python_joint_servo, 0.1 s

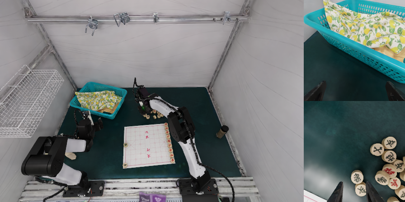R joints 32 132 110 -43 0 1, 464 -6 59, 35 22 -91, 52 -85 -1, 35. L joints -1 89 21 43 -13 -7, 376 330 79, 88 21 -42, 24 -97 1, 93. Camera -127 -52 872, 64 -1 -77, -2 -100 0
right.servo_j([0.558, 2.310, 1.915, -0.746, 0.001, 0.016])
right.gripper.move(0.035)
left.servo_j([-0.022, 1.546, 0.359, 0.744, -0.232, -0.116])
left.gripper.move(0.093)

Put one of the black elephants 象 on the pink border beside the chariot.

right.servo_j([0.550, 2.312, 1.907, -0.724, 0.004, 0.017])
right.gripper.move(0.034)
